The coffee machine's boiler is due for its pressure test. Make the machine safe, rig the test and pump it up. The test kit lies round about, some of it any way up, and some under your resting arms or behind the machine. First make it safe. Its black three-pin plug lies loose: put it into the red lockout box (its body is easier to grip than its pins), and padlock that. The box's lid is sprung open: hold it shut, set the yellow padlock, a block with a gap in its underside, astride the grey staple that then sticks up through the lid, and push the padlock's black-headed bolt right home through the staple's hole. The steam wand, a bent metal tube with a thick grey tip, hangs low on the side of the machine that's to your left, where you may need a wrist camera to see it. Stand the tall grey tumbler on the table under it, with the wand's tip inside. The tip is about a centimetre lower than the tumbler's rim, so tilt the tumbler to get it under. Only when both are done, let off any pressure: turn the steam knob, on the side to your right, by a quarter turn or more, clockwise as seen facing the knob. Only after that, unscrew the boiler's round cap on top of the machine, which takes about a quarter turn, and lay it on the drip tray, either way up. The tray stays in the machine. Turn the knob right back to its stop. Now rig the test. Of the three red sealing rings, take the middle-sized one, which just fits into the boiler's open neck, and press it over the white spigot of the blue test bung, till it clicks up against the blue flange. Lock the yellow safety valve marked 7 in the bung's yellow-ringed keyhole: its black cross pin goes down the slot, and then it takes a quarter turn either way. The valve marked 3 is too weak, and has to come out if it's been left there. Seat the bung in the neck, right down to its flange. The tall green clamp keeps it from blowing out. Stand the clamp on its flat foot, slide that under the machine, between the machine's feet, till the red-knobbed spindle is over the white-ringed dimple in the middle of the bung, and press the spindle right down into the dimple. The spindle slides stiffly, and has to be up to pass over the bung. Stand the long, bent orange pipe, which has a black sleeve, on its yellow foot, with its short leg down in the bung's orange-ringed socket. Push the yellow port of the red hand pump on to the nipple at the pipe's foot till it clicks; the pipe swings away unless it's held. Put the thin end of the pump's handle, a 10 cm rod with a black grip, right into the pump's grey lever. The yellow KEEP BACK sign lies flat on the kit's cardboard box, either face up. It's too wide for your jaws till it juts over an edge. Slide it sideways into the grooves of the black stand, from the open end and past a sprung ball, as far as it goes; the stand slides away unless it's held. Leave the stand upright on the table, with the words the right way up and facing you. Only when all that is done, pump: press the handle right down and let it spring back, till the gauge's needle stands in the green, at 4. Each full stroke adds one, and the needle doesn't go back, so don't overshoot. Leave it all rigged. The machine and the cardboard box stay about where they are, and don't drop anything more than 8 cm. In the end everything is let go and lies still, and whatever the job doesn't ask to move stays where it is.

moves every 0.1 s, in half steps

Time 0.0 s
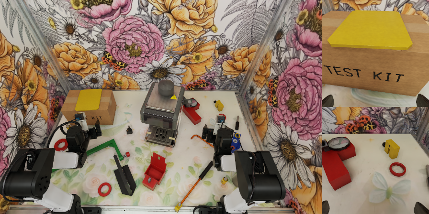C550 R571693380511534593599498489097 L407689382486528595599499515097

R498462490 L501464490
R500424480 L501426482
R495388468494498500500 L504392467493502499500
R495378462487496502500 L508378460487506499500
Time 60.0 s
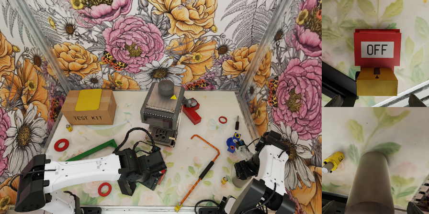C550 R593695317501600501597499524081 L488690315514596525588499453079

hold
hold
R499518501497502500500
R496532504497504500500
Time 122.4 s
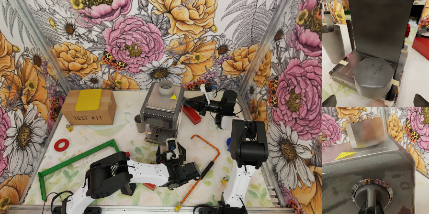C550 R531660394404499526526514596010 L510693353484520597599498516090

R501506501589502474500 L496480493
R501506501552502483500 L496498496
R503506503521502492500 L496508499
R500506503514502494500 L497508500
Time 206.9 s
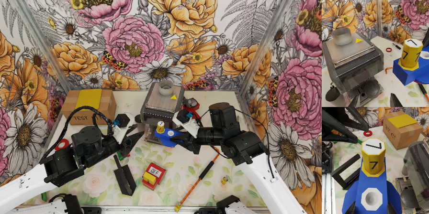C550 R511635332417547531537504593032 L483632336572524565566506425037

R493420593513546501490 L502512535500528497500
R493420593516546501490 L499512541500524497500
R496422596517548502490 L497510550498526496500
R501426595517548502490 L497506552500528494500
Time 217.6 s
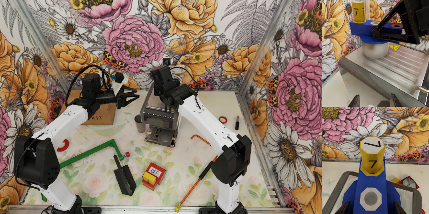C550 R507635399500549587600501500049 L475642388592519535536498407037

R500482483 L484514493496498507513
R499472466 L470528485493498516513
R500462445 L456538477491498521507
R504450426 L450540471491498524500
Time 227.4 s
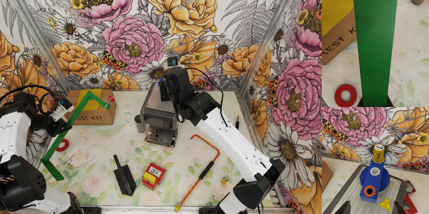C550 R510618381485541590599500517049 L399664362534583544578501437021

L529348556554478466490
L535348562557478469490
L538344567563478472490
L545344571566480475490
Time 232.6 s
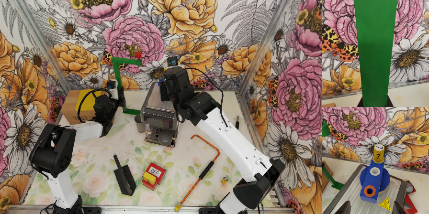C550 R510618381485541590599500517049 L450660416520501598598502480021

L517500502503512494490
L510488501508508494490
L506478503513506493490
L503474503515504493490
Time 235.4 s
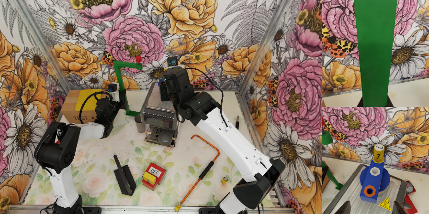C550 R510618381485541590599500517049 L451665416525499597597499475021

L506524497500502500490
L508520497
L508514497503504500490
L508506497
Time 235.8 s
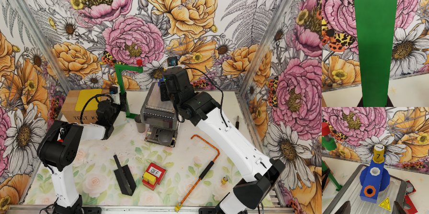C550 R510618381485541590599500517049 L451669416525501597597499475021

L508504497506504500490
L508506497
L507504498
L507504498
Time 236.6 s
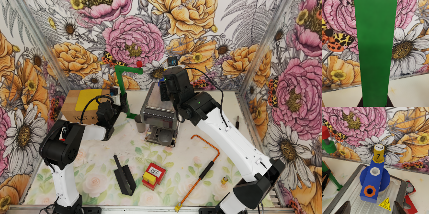C550 R510618381485541590599500517049 L452670416526499597597499474021

L507500498
L506500500
L504500498
hold
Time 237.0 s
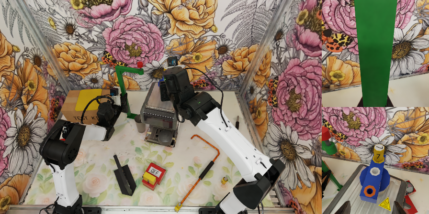C550 R510618381485541590599500517049 L452671415526499596596499474021

hold
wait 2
L500500500500500500524
L500498500500500500524
L500500500497500500520
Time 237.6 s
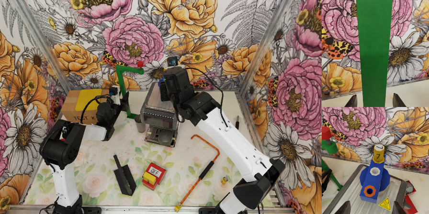C550 R510618381485541590599500517049 L452666415526492596596499474043

L500526503487500505500
L500536503483500506500
L500536503483500506500
L500534503485500505500
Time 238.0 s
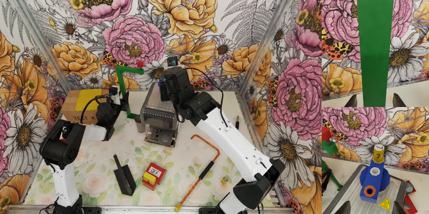C550 R510618381485541590599500517049 L452667415526493596596499474043

L500530503486500503500
L501522501489500503500
L500514500493500502500
L500506500
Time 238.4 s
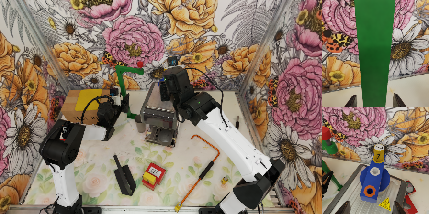C550 R510618381485541590599500517049 L452671415526499596596499474043

hold
L500496500
L500494500
L500494500
L500494500
hold
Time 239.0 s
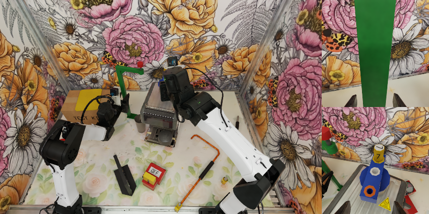C550 R510618381485541590599500517049 L452670415526499596596499474043

L500520500499500501500
L500544497494500503500
L500566494492500503500
L501588493489500503500
L500614492483500506500
L500628489480502506500
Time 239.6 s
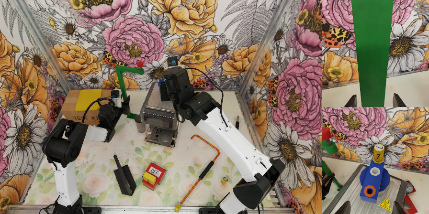C550 R510618381485541590599500517049 L453676415527501596596499473043

L498620487480500506500
L498604487485500505500
L497588489487500505500
L497572489490500502500
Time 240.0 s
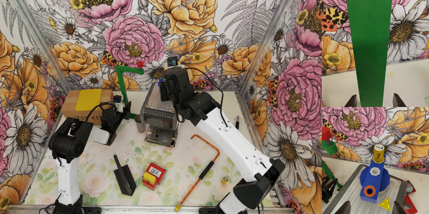C550 R510618381485541590599500517049 L453686415527506596596499473043

L497568489489500503500
L497568489489500503500
L497570489489500503500
L497574486489500503500
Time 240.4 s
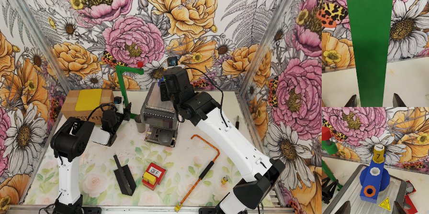C550 R510618381485541590599500517049 L453688415527506596596499473043

L497574486487500505500
L497570486487500505500
L498568487489500503500
L498564487489500503500
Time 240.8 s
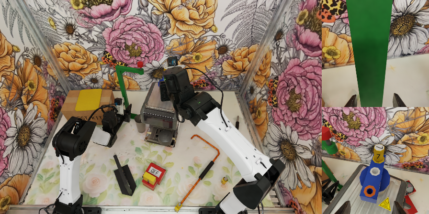C550 R510618381485541590599500517049 L453691414527508596596499473043

L498560487489500503500
L495554487492500503500
L495550487492500503500
L495552487492500503500
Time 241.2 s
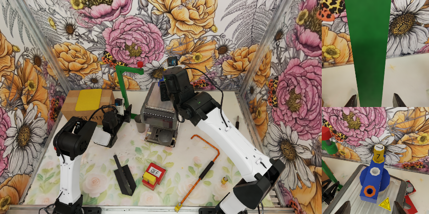C550 R510618381485541590599500517049 L453692414527508596596498473043

L495554487490500504500
L497548489490500504500
L498528493494500503500
L499506499
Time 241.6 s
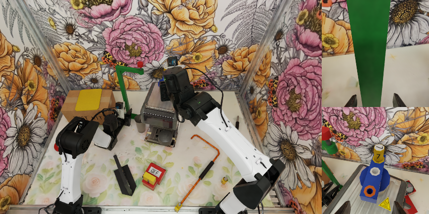C550 R510618381485541590599500517049 L452699413527513595596499473043

hold
hold
hold
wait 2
L504500498500508500500
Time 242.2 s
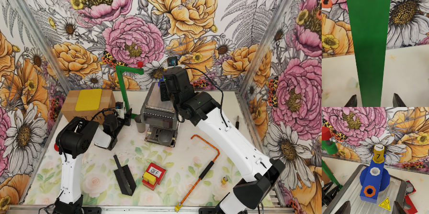C550 R510618381485541590599500517049 L452698413527512596596499473043

L508500497500516500500
L513500495500524500500
L514500494500526503500
L515500493500528503500
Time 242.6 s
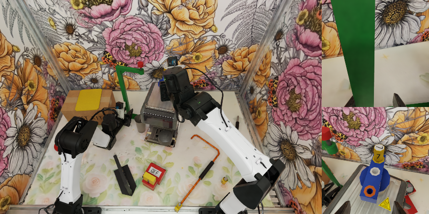C550 R510618381485541590599500517049 L454698412536512592593498464043

L521500492500530503500
L521502492499524501500
L525502491499526501500
L525502491499528501500
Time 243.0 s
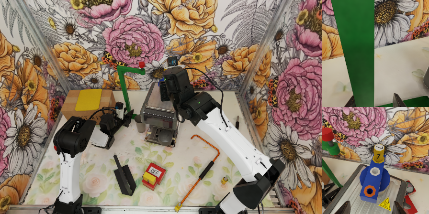C550 R510618381485541590599500517049 L456698411545512588589499455043

L523502494499524501500
L523502494499524501500
L524502495499526501500
L521502495497522500500
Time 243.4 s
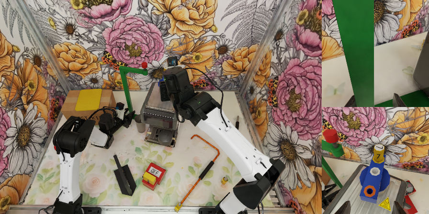C550 R510618381485541590599500517049 L458698410554512584584499446043

L516502498497516500500
L511502500497512500500
L507502501497508500500
L506502503497506500500
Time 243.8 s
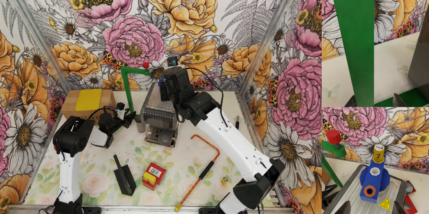C550 R510618381485541590599500517049 L460698409557512581582499443043

L504502504
L504502504
hold
hold
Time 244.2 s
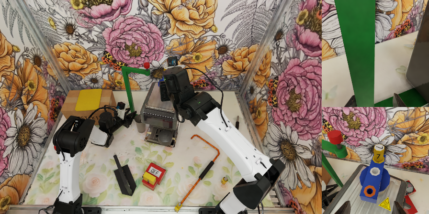C550 R510618381485541590599500517049 L460698409559512580581498441043

hold
hold
hold
L501502499500508500492
L506502497501514501492
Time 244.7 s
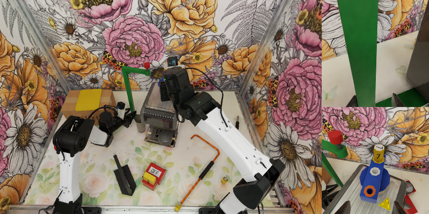C550 R510618381485541590599500517049 L460698410560512579580498440038

L510500496501522501495
L515500493499526501500
L520500488499530501500
L522500485500530500500
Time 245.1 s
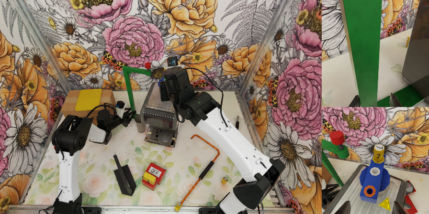C550 R510618381485541590599500517049 L461698410568513572573498432036

L524500484500532500500
L525502483501532501500
L521502484500524500500
L515502487500516500500
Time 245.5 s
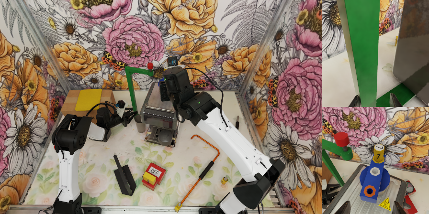C550 R510618381485541590599500517049 L463698409576512564564498424036

L511500488500510500500
L508500491500506500500
L506500494
L504500496
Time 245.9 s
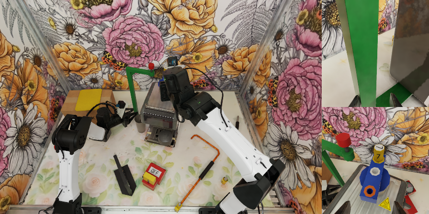C550 R510618381485541590599500517049 L464698408578512562563498422036

L504500496
L503500497
hold
hold
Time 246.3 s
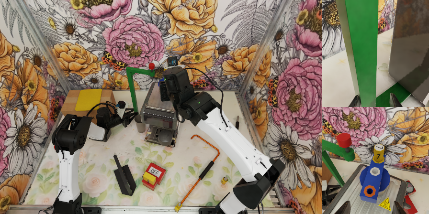C550 R510618381485541590599500517049 L464698408578512561562498421036

L486486483499490513500
L471470469498478526500
L457454456496468535500
L448426461504462542500
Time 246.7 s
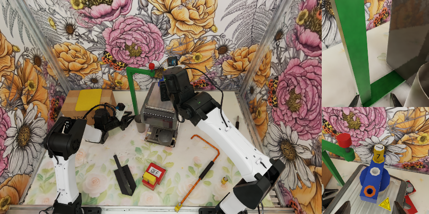C550 R510618381485541590599500517049 L461696402572523565567502426036

L451426476501464537500
L452450481491466530500
L459474494472472512464
L465486499459478497464
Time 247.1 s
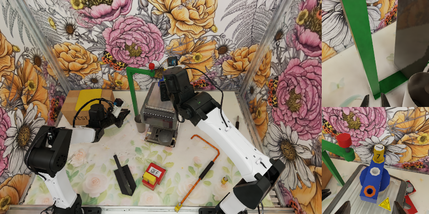C550 R510618381485541590599500517049 L457687399562533571574507433008

L473476510453484483485
L478456517454486475500
L475444517454488470500
L479444513454488467500
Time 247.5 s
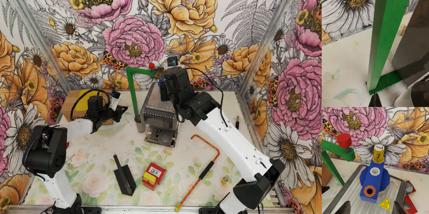C550 R510618381485541590599500517049 L454683402563542566576485437000

L485448507451490467500
L487454505450492466500
L490468507451492473500
L490486510449494478500
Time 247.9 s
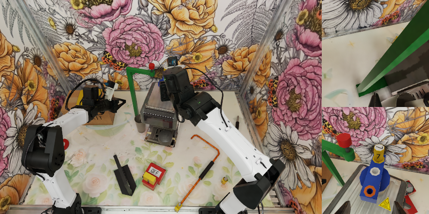C550 R510618381485541590599500517050 L453674406568544559574462444000

L495512511449494495500
L496524513451496508500
L499538513455498524500
L500548511458500535500
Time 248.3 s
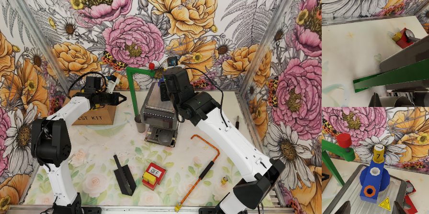C550 R510618381485541590599500517050 L454675411567556549574452453000

L500560508460502542500
L503566503461504543500
L500570494464506535500
L495570487467506526500
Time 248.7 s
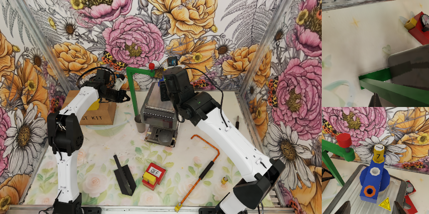C550 R510618381485541590599500517050 L457682415560572536579457456000

L488552480475504517500
L491542483480502512500
L495532487485502507500
L499526499489504506500
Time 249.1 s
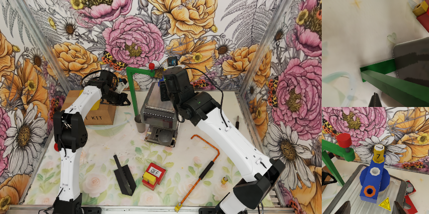C550 R510618381485541590599500517050 L457689414558577527579455459000

L499520499492502503500
L500518494492502503500
L501516493490502502500
L503516497492504500500
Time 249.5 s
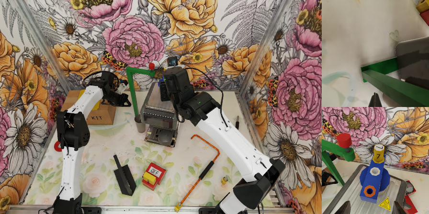C550 R510618381485541590599500517050 L457692414558578524579454460000

L504518498492504500500
L503520494490504502500
L501514493493502502500
L500506494
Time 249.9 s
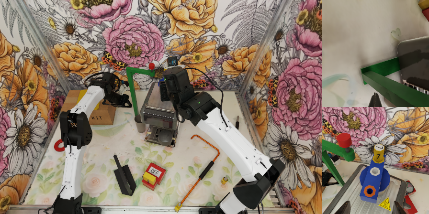C550 R510618381485541590599500517050 L458694414559578520578452460000

L498502493
L500502494
L498500496
L498502496
L498500496
hold
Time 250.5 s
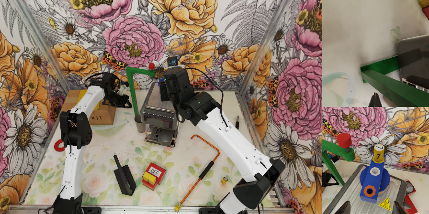C550 R510618381485541590599500517050 L458695414559579519578451461000

hold
hold
hold
hold
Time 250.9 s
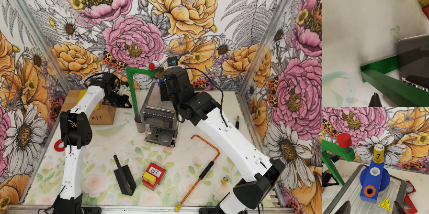C550 R510618381485541590599500517050 L458695413559579519578451461000

hold
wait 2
L511502497
L523502494
L534502491
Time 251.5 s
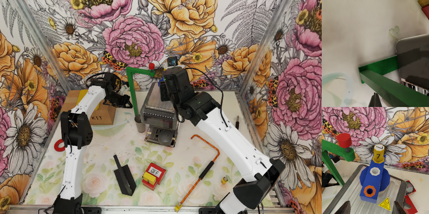C550 R510618381485541590599500517050 L460695413558579518578452460000

L535502489
L525496494
L520488497
L521482498
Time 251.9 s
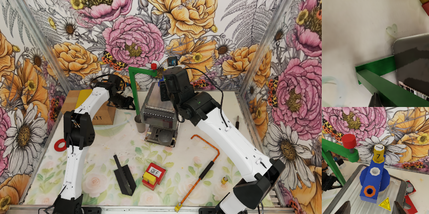C550 R510618381485541590599500517050 L463697412558580517578452460000

L521484495
L525482494
L527482492
L523478494
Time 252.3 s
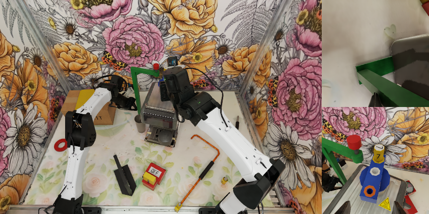C550 R510618381485541590599500517050 L466698412557580517579453461000

L517476494
L511474497
L508474497
L507474496
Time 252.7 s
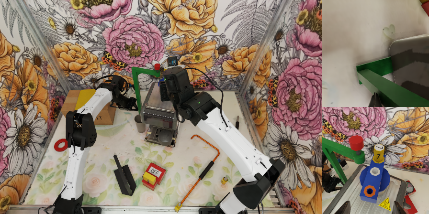C550 R510618381485541590599500517050 L467698411557580517579453461000

L507474496
L507474496
L507476498
L506482500
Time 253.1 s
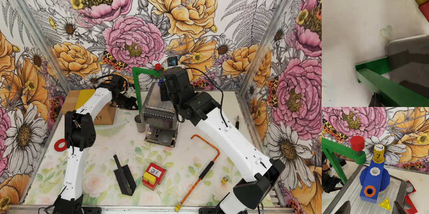C550 R510618381485541590599500517050 L467696411557580519579453461000

L504490501
hold
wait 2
L511502500
L521502498
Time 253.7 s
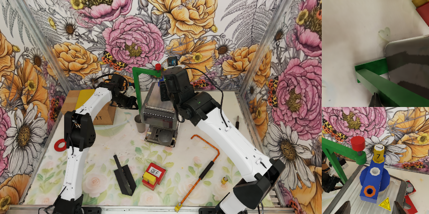C550 R510618381485541590599500517050 L468695411557580520579453461000

L528502499
L525502499
L523502502
L517502505
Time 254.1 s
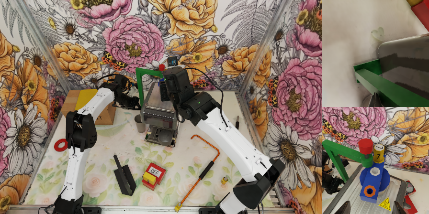C550 R510618381485541590599500517050 L472694410558579519578452460000

L517502508
L517506508
L517508508
L511512508
